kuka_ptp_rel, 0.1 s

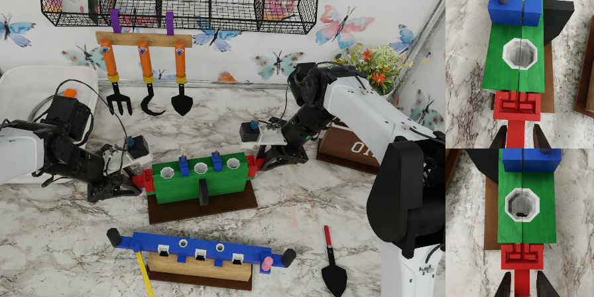R joints 11 130 113 -74 -29 -90, 415 -144 92, -9 48 -87, 99 17 0, 27. L joints -11 107 71 -36 38 60, 359 134 81, 11 -64 -76, -98 -21 3, 27. Camera 1 -4 698, 59 -7 -80, -3 -100 6

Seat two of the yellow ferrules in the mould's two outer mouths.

R: PTP_REL {A1 -0.49, A2 0.10, A3 2.54, A4 -2.47, A5 0.01, A6 -0.53}
R: GRIP(28.4)
L: PTP_REL {A1 0.72, A2 -0.68, A3 0.99, A4 -2.34, A5 0.24, A6 0.94}
L: GRIP(27.9)
